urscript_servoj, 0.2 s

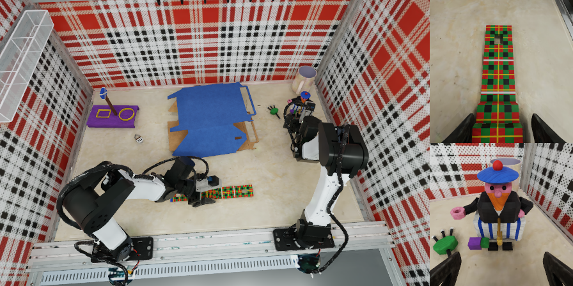R joints -9 118 43 57 6 2, 484 -405 72, 92 -27 -30, -28 -96 0, 93. L joints -44 99 31 17 34 32, 179 -3 22, -2 -76 -64, -100 1 2, 65. Camera -111 3 874, 51 -3 -86, -6 -100 0
servoj([-0.1655, 2.0536, 0.7430, 1.0012, 0.1097, 0.0400]) # right
rq_move(3) # right
servoj([-0.7745, 1.7194, 0.5441, 0.2908, 0.5967, 0.5666]) # left
rq_move(80) # left

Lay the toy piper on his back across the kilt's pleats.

servoj([-0.1672, 2.0427, 0.7617, 1.0076, 0.1027, 0.0349]) # right
rq_move(1) # right
servoj([-0.7280, 1.5815, 0.5777, 0.1368, 0.6450, 0.6064]) # left
rq_move(77) # left
